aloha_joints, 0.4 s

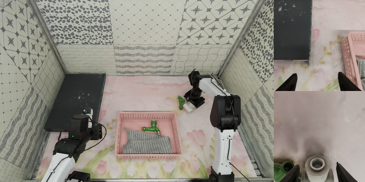R joints 2 131 109 -64 7 58, 462 -304 37, 6 -12 -99, -82 -57 2, 63. L joints -9 44 35 -36 -4 -9, 249 274 147, 68 -7 -73, -1 -100 8, 70. Camera -117 65 886, 63 -1 -78, -1 -100 1
[-0.155, 0.762, 0.605, -0.635, -0.063, -0.158, 0.77, 0.040, 2.284, 1.902, -1.112, 0.122, 1.008, 0.70]

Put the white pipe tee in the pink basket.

[-0.155, 0.762, 0.605, -0.635, -0.063, -0.158, 0.78, 0.042, 2.301, 1.874, -1.073, 0.122, 0.993, 0.71]
